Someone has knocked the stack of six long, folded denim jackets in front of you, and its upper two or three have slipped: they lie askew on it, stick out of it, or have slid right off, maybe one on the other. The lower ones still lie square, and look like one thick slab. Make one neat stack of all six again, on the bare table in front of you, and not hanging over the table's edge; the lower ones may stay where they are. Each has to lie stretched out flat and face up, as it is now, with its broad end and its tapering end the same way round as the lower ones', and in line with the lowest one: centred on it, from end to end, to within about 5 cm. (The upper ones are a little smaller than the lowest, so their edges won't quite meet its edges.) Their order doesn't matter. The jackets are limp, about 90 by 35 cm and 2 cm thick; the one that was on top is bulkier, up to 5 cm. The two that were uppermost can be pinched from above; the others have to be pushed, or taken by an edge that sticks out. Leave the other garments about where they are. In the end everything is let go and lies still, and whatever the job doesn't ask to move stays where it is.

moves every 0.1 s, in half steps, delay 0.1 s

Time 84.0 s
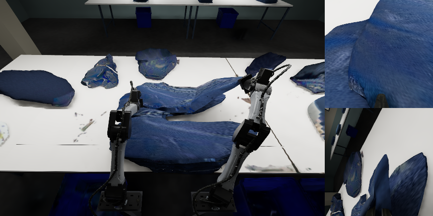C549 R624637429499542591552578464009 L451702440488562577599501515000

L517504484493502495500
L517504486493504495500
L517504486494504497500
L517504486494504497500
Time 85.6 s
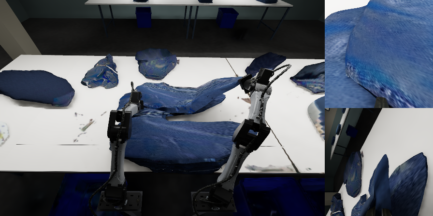C549 R624637429499542591552578464009 L452704436488567573599501515000

L501488508
L499490508
L499490508
L497490506
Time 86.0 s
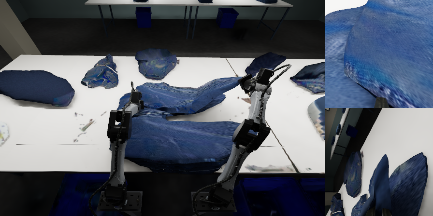C549 R624637429499542591552578464009 L453704436490567574599500514000

L497490506
L497490506
L497490506
L496492504
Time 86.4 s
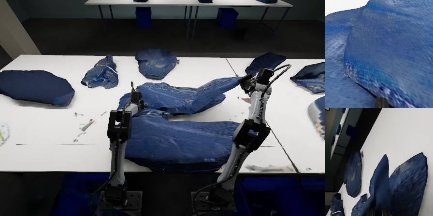C549 R624637429499542591552578464009 L453704436490566574599500514000

L496492504
L494494503
L494494503
L496496502
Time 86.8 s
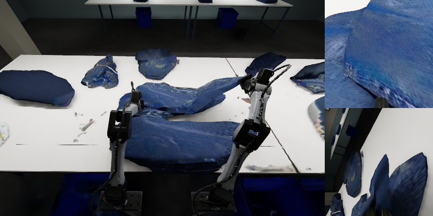C549 R624637429499542591552578464009 L453704437490566575599499513000

L496496502
L496496502
L496496502
L496498500
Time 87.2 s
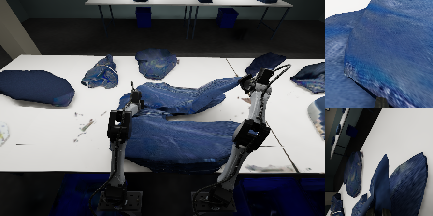C549 R624637429499542591552578464009 L453703437490566575599499513000

hold
hold
hold
hold
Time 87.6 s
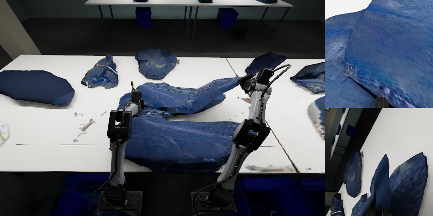C549 R624637429499542591552578464009 L453703437490565575599499513000

hold
hold
hold
hold
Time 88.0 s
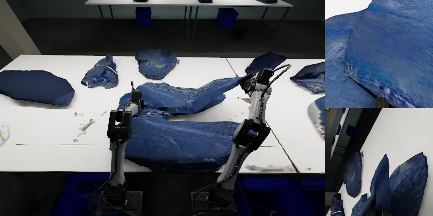C549 R624637429499542591552578464009 L453703437490565575599499514000

hold
hold
hold
hold
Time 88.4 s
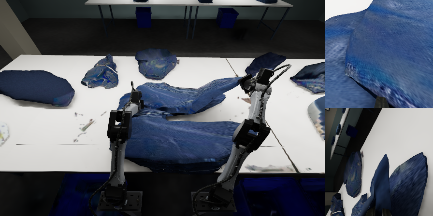C549 R624637429499542591552578464009 L453703437490565575599500514000

hold
hold
hold
L502492500498500500514
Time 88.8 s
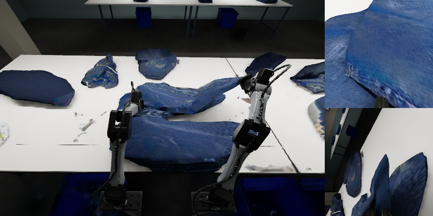C549 R624637429499542591552578464009 L453703437490565575599500514000

L502482500498500500507
L504462504500502498510
L509444509502506496500
L518438524503512492519
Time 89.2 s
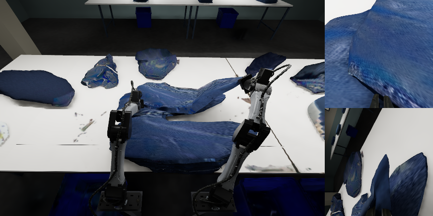C549 R624637429499542591552578464009 L453702438489565575599500515010

L528434540507518487514
L537454555508524483522
L542494558504530480515
L539544557496534480520
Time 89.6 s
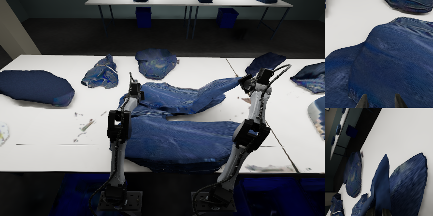C549 R624637429499542591552578464009 L457684447497556583599494508037

L535582547488534481513
L524590522483526488507
L521582512485520489505
L521570508489518491505
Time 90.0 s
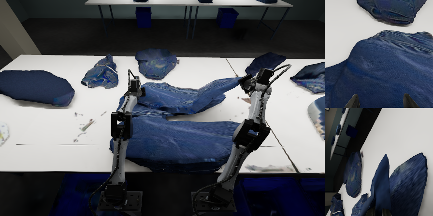C549 R624637429499542591552578464009 L460686456511553584599486496054

L517570510491514493500
L511580505489512495500
L506580499488508497500
L504576498488508497500
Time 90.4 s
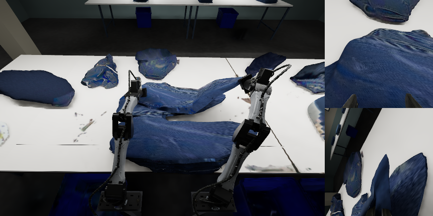C549 R624637429499542591552578464009 L463689458516552584598483492057

L502566500492506497500
L502560500492506499500
L500560500492506499500
L500562500494504499500
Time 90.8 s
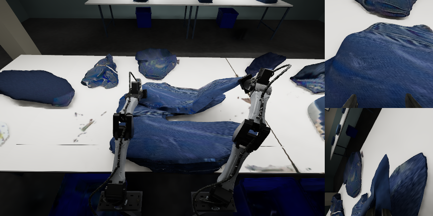C549 R624637429499542591552578464009 L463692458517553583598483491057

L500558500494504499489
L500556498494504499489
L500562496492504499482
L499566494490504499488
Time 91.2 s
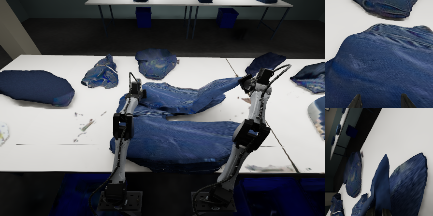C549 R624637429499542591552578464009 L463692459517552584598483491044

L499570494490504499482
L499572492488504499488
L499572492488504499482
L499574492488504499488
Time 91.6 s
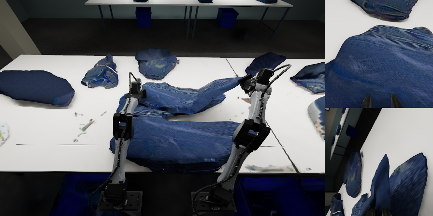C549 R624637429499542591552578464009 L463692459517551584598483491022

L499572492488504499482
L499572492488504499487
L499564492488504499500
L499542492492504499500
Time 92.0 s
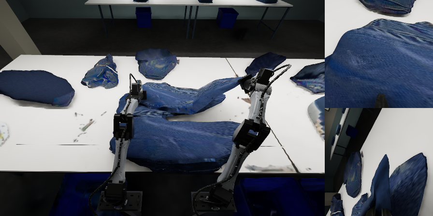C549 R624637429499542591552578464009 L463697459517553583598483490000

L497522494
L497522494
L497520494
L497520494
